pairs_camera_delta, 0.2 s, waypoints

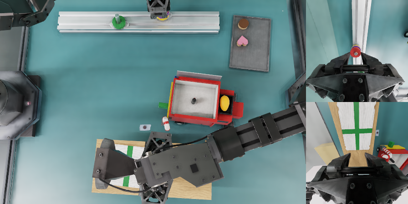R 11 158 644, 4 22 97, 12 -97 22, 53. L 25 -279 801, 15 22 96, 1 97 -23, 40. Camera 796, -4 -23 -97

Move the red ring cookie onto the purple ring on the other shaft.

R: position x=+0 y=+0 z=+0 rotation rx=+0.3 ry=-0.4 rz=+0.3 grip=-1 | L: position x=+0 y=+1 z=+3 rotation rx=-0.3 ry=-0.4 rz=+0.3 grip=-15
